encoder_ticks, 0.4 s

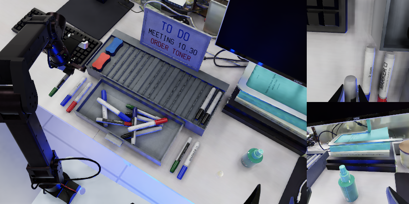R joints 12 1 1 -2 1 10, 241 -256 164, 98 19 -8, 18 -97 -17, 88. L joints 29 105 82 -61 3 29, 325 473 71, 6 0 -100, 0 -100 0, 14. Camera 25 -26 867, 38 21 -90, 48 -88 0
2182,2055,2061,2026,2065,2159,88,2378,3242,2986,1358,2084,2376,14

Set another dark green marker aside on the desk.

2182,2055,2061,2026,2065,2159,88,2381,3271,2942,1443,2094,2405,0
